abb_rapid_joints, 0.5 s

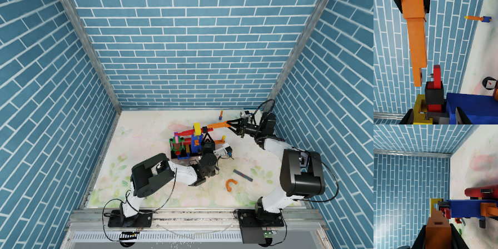R joints -6 93 52 25 -72 71, 397 -185 241, 40 91 -10, 2 -12 -99, 24. L joints -66 117 61 59 -63 86, 333 -71 205, 100 -6 2, 1 -12 -99, 47. Camera -123 35 861, 64 0 -77, 0 -100 -1
T_ROB_R: MoveAbsJ [-6.1,92.5,51.8,24.9,-71.5,70.5], vmax, fine, tool0;
T_ROB_R: g_MoveTo 23.8;
T_ROB_L: MoveAbsJ [-65.7,117.1,61.3,59.2,-62.6,86.0], vmax, fine, tool0;
T_ROB_L: g_MoveTo 47.3;

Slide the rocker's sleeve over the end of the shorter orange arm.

T_ROB_R: MoveAbsJ [-6.1,93.4,51.1,26.2,-71.6,70.5], vmax, fine, tool0;
T_ROB_R: g_MoveTo 0.0;
T_ROB_L: g_MoveTo 47.6;
